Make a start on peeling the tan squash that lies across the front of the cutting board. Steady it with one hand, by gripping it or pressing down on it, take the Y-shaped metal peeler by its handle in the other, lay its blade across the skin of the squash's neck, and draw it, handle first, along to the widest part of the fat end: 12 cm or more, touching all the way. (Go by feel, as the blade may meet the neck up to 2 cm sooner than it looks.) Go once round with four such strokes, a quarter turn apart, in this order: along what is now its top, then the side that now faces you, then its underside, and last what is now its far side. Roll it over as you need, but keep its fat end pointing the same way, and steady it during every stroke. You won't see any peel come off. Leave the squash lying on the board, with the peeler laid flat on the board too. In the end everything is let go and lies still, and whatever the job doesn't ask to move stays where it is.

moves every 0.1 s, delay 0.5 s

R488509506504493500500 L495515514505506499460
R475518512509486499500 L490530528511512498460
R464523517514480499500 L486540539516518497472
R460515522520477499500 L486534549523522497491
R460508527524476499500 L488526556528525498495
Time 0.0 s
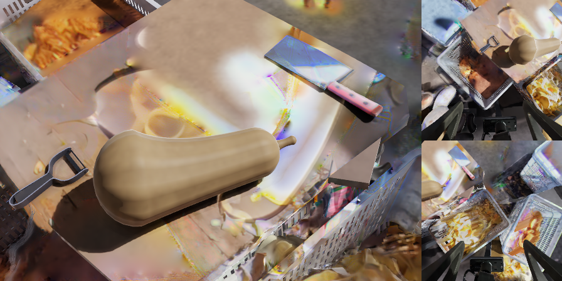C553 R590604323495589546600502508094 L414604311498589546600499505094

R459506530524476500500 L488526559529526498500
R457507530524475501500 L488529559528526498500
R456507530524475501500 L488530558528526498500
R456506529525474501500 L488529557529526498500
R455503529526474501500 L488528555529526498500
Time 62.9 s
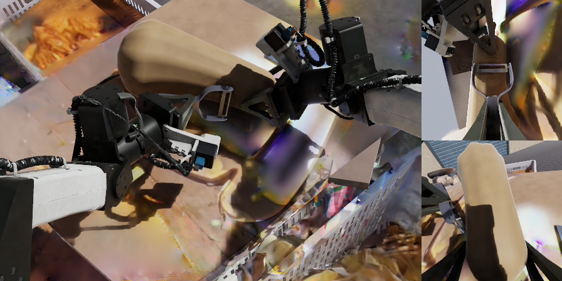C553 R499668399414538534544521588086 L474658389555533577472594480017

R503501502 L485497507501495501490
R503502502 L485497507500495501490
R502501502 L485497507500495501490
R502501502 L486497507500495501490
R502502502 L486497507500495501490
R502502502 L486497506501495501490
R502501502 L488498506501496501490
R502501502 L489498505501496501490
R502501502 L490498505501496501490
R502501502 L491498504501496501490
R502501502 L492498504501496501490
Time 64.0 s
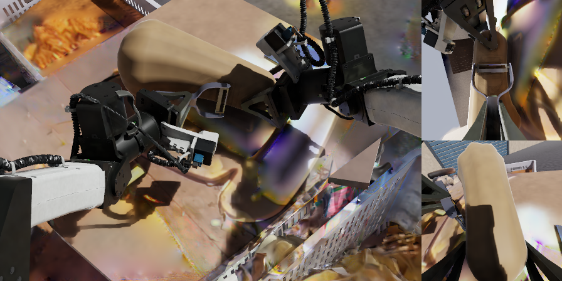C553 R499668399414537534544521587086 L473657389554533577472594480017

R503501502 L492498504501497501490
R503501502 L493498504501497501490
R502501502 L488493506500497497490
R502502502 L483488508500497494490
R502501502 L475485510500496492490
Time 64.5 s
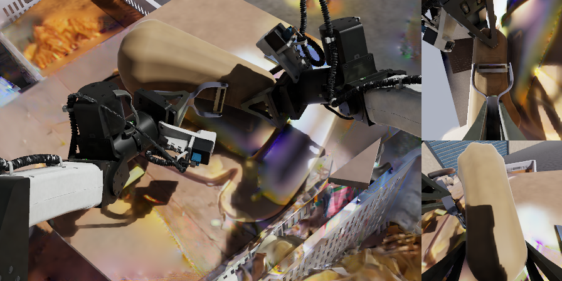C553 R499668399414537534544521587086 L472657389554533577472594480017

R503502502 L470482512501496491490
R502501502 L465481513502494493490
R502501502 L463481514503494494490
R502502502 L461481514504493495490
R502502502 L459481514504493496490
R502502502 L457481514504492496490
R502501502 L456481513504491496490
R503501502 L457482512504491497490
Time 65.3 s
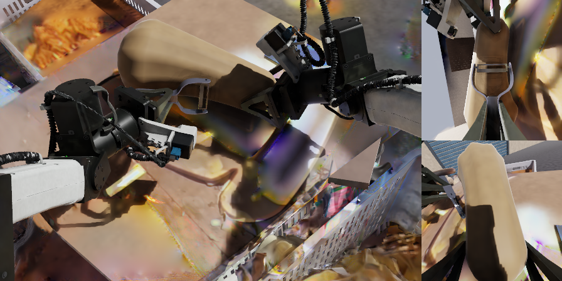C553 R499668399414537534544521587086 L463655391556531577479595477017

R503502502 L458483511504491497490
R502502502 L460482512504491498490
R502501502 L462482512504491499490
R502501502 L470484510504491499490
R502501502 L477487509503492500490
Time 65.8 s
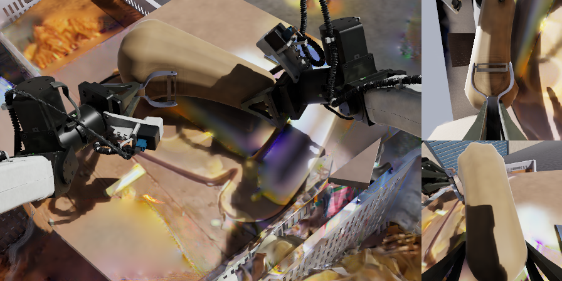C553 R499668399414537534544522587086 L448652394553528580484596477017

R502501502 L485489507503494500490
R502501502 L489490507503494500490
R503501502 L492491506503495500490
R502502502 L496492505502496500490
R502501502 L508493502
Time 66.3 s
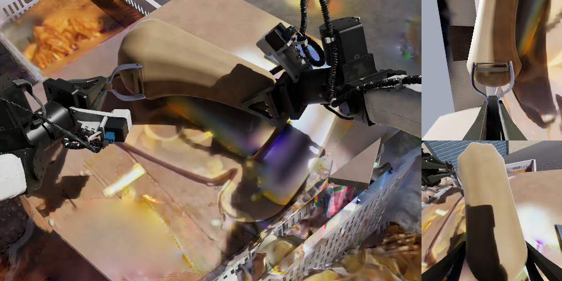C553 R499668399414537534544522587086 L436649396549526584487597478017

R502501502 L522495498501506497490
R502501502 L525497496501508497490
R502501502 L524497496501508497490
R502501502 L520498496500507498490
R502501502 L513500496500506498490
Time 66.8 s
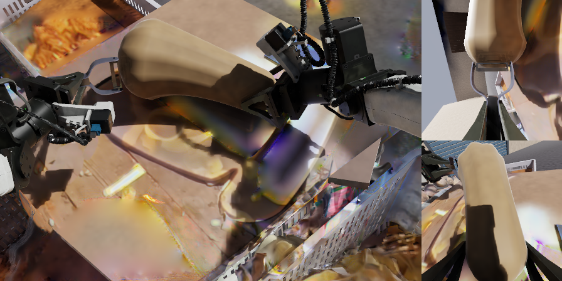C553 R499668399414538534544522587086 L426648399536526590486597478017

R502501502 L508501496500504498490
R502501502 L508501496500504498490
R502501502 L500507488500504499490
R502501502 L493514480499504499490
R502501502 L491512473499503499490
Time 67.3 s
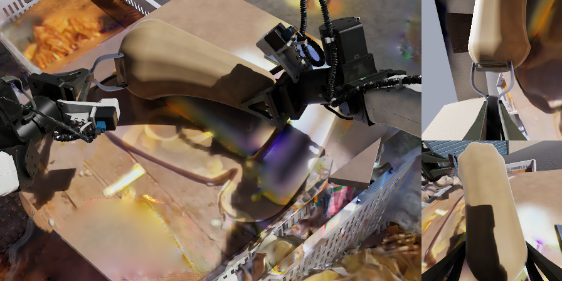C553 R499668399414538534544522587086 L430647399539524589487597479017

R502501502 L486503472
R502501502 L481487479502497502490
R502501502 L478475486505496503490
R501501499506501495490 L490478490498495501490
R501501497511501491490 L503490489489494498490
R500502494516501487490 L513502486479493496490
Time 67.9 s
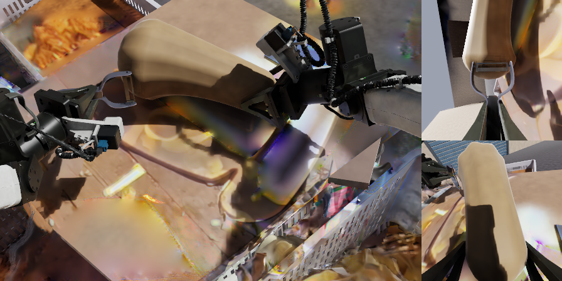C553 R499668399414538534544522587086 L433655391547527584489596475017

R499501493519502484490 L518513484472492494490
R500500494514502487514 L520519483469491494490
R502497495508502491509 L516520484467490494490
R502493496503502495508 L512516486468489495490
R502482493503499499500 L511511487469488496490
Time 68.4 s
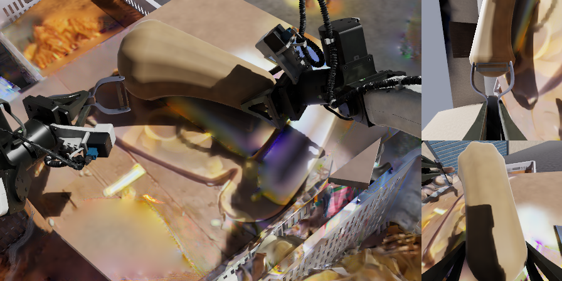C553 R498668399415538536544514589086 L433648387548527584492596474017

R509470488503495502500 L512509485469489496490
R514462480503493503500 L514510483468489496490
R517447479504491506500 L514511481468490496490
R518439479506490507500 L514515480467490497490
R517430479506489508500 L515521478466491497490
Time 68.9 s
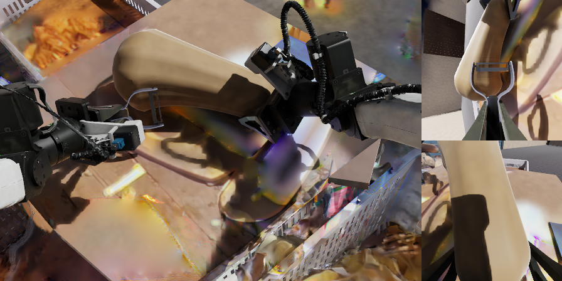C553 R499673398425547546551499586094 L447654382552548571503582443017

R516426476506487508500 L515527477464491497490
R512427474505486508500 L515535475462492497490
R510431472504485508500 L516539472461492497490
R504444471502485508500 L517536470461493497490
R499456471500485507500 L519532470462494496490
